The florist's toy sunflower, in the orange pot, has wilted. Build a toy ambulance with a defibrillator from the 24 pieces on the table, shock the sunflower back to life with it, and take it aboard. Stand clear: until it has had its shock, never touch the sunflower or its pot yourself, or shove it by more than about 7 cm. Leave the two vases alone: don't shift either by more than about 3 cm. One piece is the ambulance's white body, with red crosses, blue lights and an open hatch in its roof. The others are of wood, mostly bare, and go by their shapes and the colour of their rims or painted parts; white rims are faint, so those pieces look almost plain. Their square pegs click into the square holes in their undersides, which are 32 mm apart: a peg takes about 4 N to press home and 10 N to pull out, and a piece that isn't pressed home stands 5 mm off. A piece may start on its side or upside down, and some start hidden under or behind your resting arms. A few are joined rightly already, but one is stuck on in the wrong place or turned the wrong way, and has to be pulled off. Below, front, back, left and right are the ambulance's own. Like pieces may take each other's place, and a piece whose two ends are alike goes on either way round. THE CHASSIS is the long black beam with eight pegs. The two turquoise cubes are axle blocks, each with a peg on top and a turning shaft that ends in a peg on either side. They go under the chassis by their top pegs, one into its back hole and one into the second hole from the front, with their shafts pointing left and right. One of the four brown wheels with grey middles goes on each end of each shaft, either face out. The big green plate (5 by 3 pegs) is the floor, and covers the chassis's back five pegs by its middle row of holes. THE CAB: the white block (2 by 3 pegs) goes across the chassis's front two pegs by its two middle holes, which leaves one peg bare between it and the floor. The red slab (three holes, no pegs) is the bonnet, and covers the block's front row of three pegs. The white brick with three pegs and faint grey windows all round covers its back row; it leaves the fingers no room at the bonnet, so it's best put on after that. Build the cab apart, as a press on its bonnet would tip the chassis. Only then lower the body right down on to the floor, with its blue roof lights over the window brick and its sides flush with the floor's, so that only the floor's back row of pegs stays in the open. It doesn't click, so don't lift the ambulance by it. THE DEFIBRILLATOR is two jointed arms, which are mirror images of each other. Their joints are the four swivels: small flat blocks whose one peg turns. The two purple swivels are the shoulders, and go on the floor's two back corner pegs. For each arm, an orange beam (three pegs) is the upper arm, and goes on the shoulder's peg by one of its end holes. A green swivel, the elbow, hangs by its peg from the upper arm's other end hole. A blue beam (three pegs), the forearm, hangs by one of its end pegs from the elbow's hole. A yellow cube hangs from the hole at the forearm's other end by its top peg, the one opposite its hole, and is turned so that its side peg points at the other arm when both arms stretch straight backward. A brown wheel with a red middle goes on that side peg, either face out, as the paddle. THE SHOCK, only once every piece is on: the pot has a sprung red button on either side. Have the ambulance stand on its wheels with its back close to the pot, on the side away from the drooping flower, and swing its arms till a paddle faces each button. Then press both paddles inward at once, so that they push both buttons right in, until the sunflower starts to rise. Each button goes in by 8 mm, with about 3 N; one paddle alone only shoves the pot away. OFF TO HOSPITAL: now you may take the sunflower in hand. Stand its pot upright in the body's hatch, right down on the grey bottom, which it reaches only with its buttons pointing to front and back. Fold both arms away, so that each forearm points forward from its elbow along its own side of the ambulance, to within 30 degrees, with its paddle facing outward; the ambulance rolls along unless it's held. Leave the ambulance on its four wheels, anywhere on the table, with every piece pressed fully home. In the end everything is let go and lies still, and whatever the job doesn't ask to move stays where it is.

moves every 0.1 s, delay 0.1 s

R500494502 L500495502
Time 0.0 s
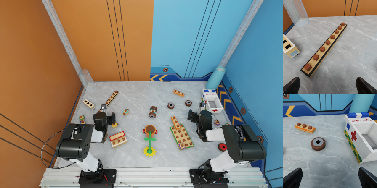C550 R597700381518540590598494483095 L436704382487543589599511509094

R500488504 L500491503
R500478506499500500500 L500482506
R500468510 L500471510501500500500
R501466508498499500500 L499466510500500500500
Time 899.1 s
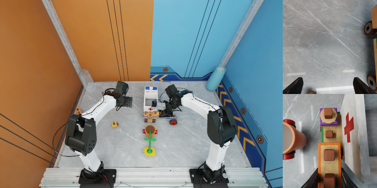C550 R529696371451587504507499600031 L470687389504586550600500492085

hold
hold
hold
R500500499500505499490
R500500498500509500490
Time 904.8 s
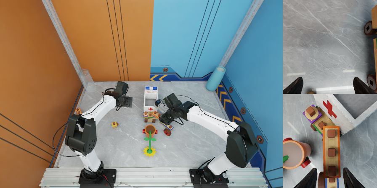C550 R532689360469589532568497573045 L470687389504586550600500492085

R495485505503499504500
R495486505502500504500
R495486505502500504500
R495486505502500504500
R496487504502499504500
R496487504502500504500
R496487504502500504500
R496487504502500504500 L499503496496504505471
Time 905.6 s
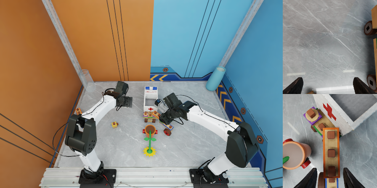C550 R532689361469589533568497573045 L470687389504586550600500492085

R496487504502499504500 L497505491492508509471
R496487504502500504500 L494509485486515516484
R496488504502499503500 L491512481481520522500
R496489503502499503500 L488517475476524525500
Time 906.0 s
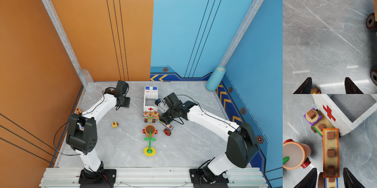C550 R532688361468589533568497573045 L468688388500590543598508482056

R496490503501499503500 L487519470473527527500
R496491503501500503500 L485520466471528527500
R496491503501500503500 L484518465470529526500
R496491503501499503500 L483517464469530525500
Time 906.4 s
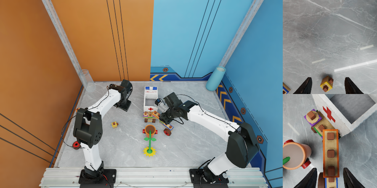C550 R532688361468589533568497573045 L466693381487597522586522455056

R496491503501499503500 L482516464468531524500
R496492503501499503500 L482515464466531522500
R497492503501499503500 L482513464465531521500
R497492503501499503500 L482512465465530519500
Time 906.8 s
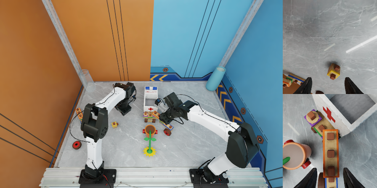C550 R532687361468589533568497573045 L464697375474597504568521430056

R496492502501500503500 L481511464464530518500
R496492502501499503500 L479515467470525515500
R496492502 L476520470475519512500
R496492502501499503500 L478518476483512509500
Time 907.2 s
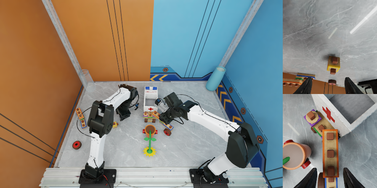C550 R532687361468589533568497573045 L461702369461591488545508411056

R496492502501499503500 L481516480487508507500
R496492502501499503500 L487510487491505505500
R496492502501499503500 L490506490493503505500
R496492502501499503500 L490503490494501505500
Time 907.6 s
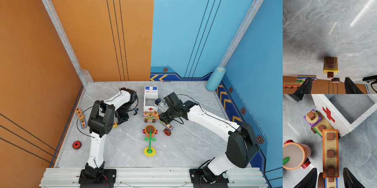C550 R532687361468589533568497573045 L458706365457589485537503407056

R496492502 L490503489493501505500
R498493502 L490502488493501505500
R499496502 L490502488493500505500
L490502488493500505500
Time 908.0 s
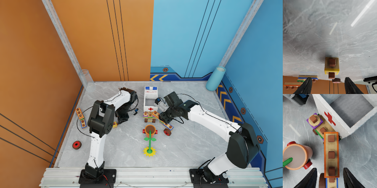C550 R531686362466588534568498573045 L458706366457589486537503407056

L490502488493500505500
L490502488493500505500
L490502488493500504500
L490502488493500504500
L491502488493500504500
L492502489493501504500
L492502489493501504500
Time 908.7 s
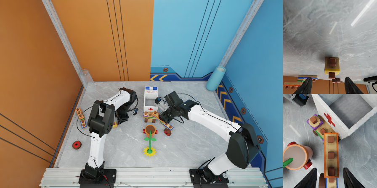C550 R531685362465587534568498574045 L457706365456589485537503407056

L492502488493501504500
L493502488493500504500
L493502488493500504500
L493502489493500504500
L493502489493500504500
L493502489493500504500
L493501489494500504500
L493501489494500504500
L494501490495500503500
L494501491495500503500
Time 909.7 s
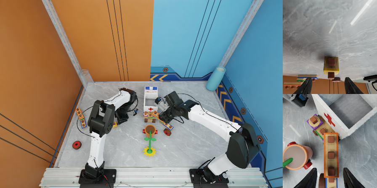C550 R531685362465587534568498574045 L457706365456588484537502407056

L495501491495500503500
L495501492495500503500
L495501492495500503500
L495501492496500503500
L495500493496500502500
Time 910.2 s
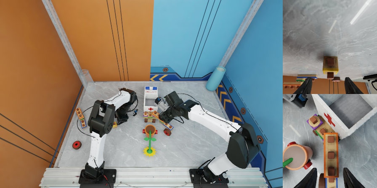C550 R531685362465587534568498574045 L457707364455588483537501407056

L496500493496500502500
L496500493496500502500
L491506492496499503500
L487511491496498503500
L487512491496498503500
L488512493497498502500
L491511495
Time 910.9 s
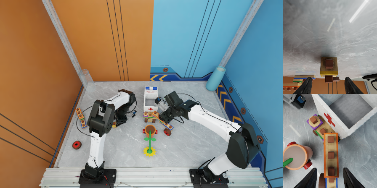C550 R531685362465587534568498574045 L454709363454587480539499408056

L492512495
L493511495
L495507497
L494507497
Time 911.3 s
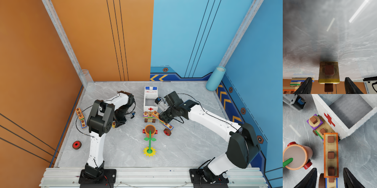C550 R531685362465587534568498574045 L453712362454587480539499408056

L493507496
L492509495
L494506495
L496503497
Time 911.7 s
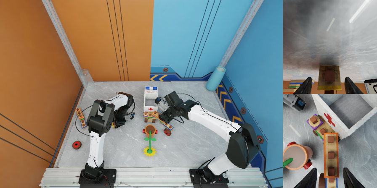C550 R531685362465587534568498574045 L451714361454587480539499408056

L497502497
L496501496
L496501496
L496501495498501502500
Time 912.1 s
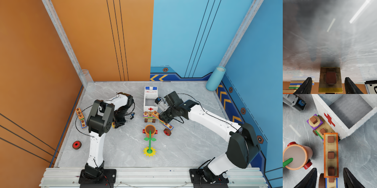C550 R531685362465587534568498574045 L451714362454587480539500408056

L496501495498501502500
L496501495
L497500496
L497500496
L498500496
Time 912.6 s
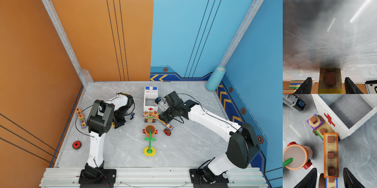C550 R531685362465587534568498574045 L451715362454587481539500408056

L498500496
L498500496
L498500496
L498500496
L498500497
L499499497
L499499498
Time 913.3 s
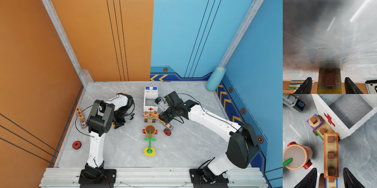C550 R531685362465587534568498574045 L451715361453586480538500408056

L499499498
L499499498
L499499498
L499499498
L499499498
L499499498
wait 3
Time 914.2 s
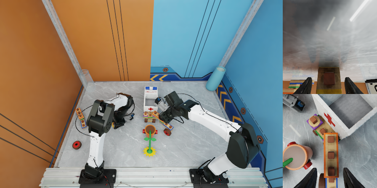C550 R531685362465587534568498574045 L451715361453586480538499408056

hold
L500500500500500500460
L500500500500500500460
L500500500500500500464
L500500500500500500470
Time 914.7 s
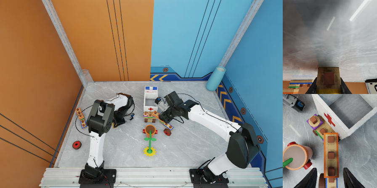C550 R531685362465587534568498574045 L450715361453586479538499408031

L500500500500500500470
L500500500500500500470
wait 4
L500490500500499500490
L500480501501498500490
L495477506511491503490
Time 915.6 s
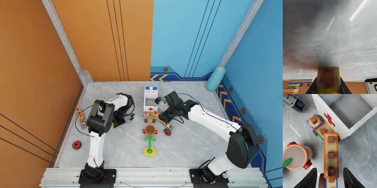C550 R531685362465587534568498574045 L450714360452585478538497408031

L492475513522483505490
L488478517532476507490
L485483519538472507490
L485490521541470507490
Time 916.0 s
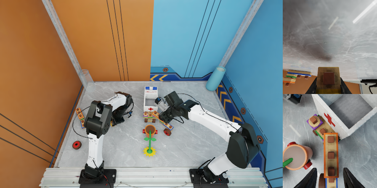C550 R531685362465587534568498574045 L447709361450585484550513414031

L485493524543469506490
L486493528545468505490
L487491530546468504490
L487490531548468502490
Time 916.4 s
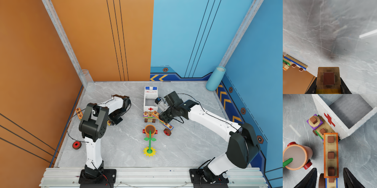C550 R531685362465587534568498574045 L442710364444583499569545444031

L487489531549468501490
L486488530549469500490
L486487532549469499490
L487486532550469498490
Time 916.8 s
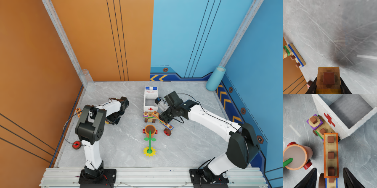C550 R531685362465587534568498574045 L437710368440579512578561484031

L487485532550470498490
L487484531550471497490
L487483530550471497490
L487482530550472496490
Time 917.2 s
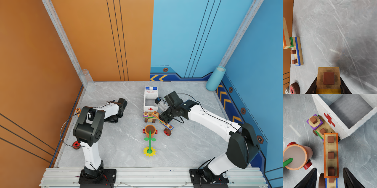C550 R531685362465587534568498574045 L432711372435573523576559527031

L487481530550473495490
L487480529549474495490
L487479529549475494490
L488480528549476494490
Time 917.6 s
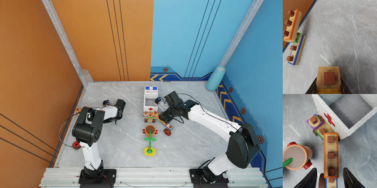C550 R531685362465587534568498574045 L428711376430565531566541562031

L488482526547477494490
L491489523540482495490
L493497521532486497490
L496503517523491498490
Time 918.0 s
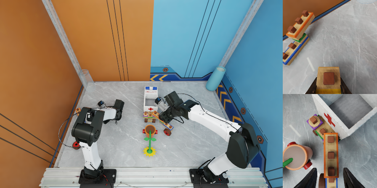C550 R531685362465587534568498574045 L425710379427557538555516582031

L497506514516494499490
L498500512513496499490
L499495512512497500490
L499492511511497500490
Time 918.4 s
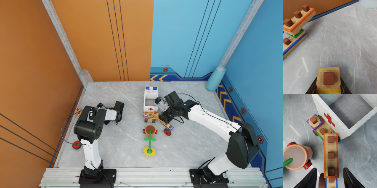C550 R531685362465587534568498574045 L425713380427556539552510585031

L498493509509497501490
L499493508508498501490
L499494508508498501490
L499494508508498501490
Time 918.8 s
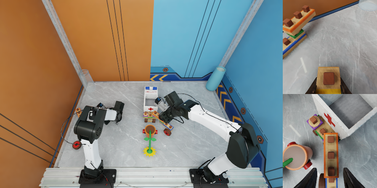C550 R531685362465587534568498574045 L425713381426555540552509585031

L499494508507498501490
L499494508507498501490
L499494508507498501490
L499493508507498501490
L499493508507498501490
L499493508507498500490
L499493508507498500490
L499493508507498500490
L499493508507498501490
L499493508507498501490
L499493508507498501490
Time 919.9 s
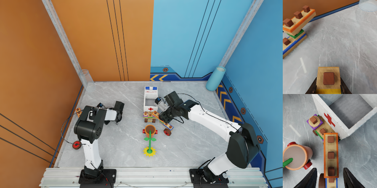C550 R531685362465587534568498574045 L425713381426554540552508585031

L499494508506499500490
L500494507506499500490
L500495507506499500490
L500495507505499500490
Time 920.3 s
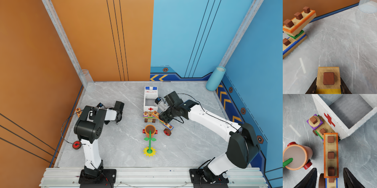C550 R531685362465587534568498574045 L425713381426554540551507586031

L500495507505499500490
L500495506505499500490
L500495506505499500490
L499499506505499500490
L499503506506499500490
L499506506506499500490
L499508505505499500490
L500506506505499500490
